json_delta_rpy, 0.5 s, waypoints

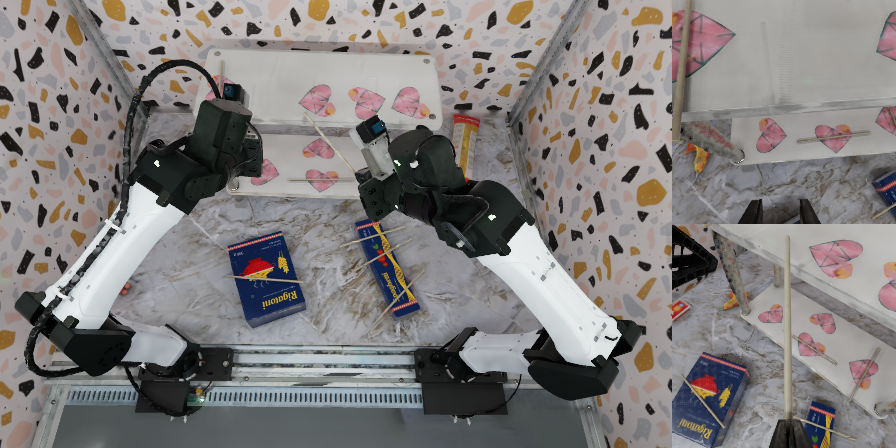R 252 -64 394, 64 50 -58, 61 -79 -1, 4. L 347 149 352, 77 -8 -63, -10 -100 0, 23. Camera -125 -13 946, 46 -1 -89, 0 -100 1

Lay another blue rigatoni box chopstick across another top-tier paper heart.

{"right": {"position": {"x": 116.2, "y": -34.0, "z": 13.2}, "rotation": {"roll": -2.2, "pitch": 2.2, "yaw": -22.0}, "grip": 0.00}, "left": {"position": {"x": -66.8, "y": -114.6, "z": -92.5}, "rotation": {"roll": -3.9, "pitch": -4.2, "yaw": -17.1}, "grip": 0.25}}
